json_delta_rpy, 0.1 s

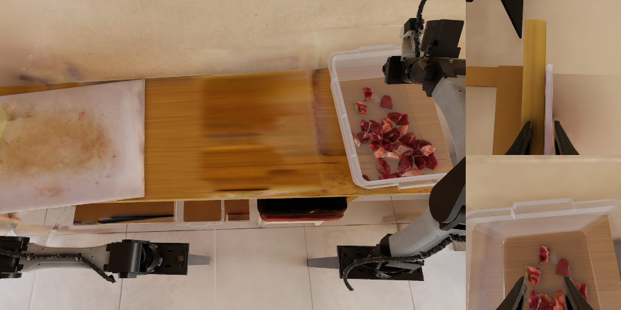R 487 -350 185, 62 1 -78, 1 -100 0, 39. L 132 932 -1, 85 53 -2, 0 4 100, 24. Camera -6 22 872, 34 7 -94, 2 -100 -7

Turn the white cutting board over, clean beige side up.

{"left": {"rotation": {"roll": 0.0, "pitch": -0.2, "yaw": -0.2}, "grip": 0.21}}
